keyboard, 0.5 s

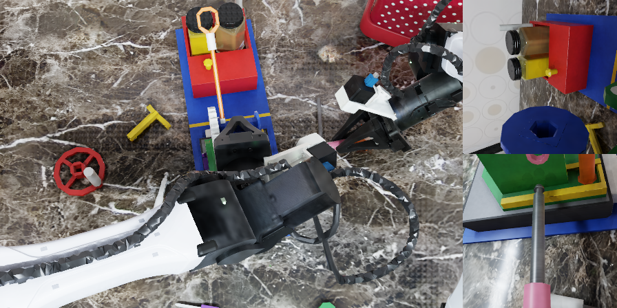R 173 787 321, -80 53 -29, -18 25 95, 16. L 6 666 286, -7 50 87, 8 87 -49, 25. Camera 853, -1 93 36, 100 1 0

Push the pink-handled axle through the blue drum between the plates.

R> r1 x16 L> x25
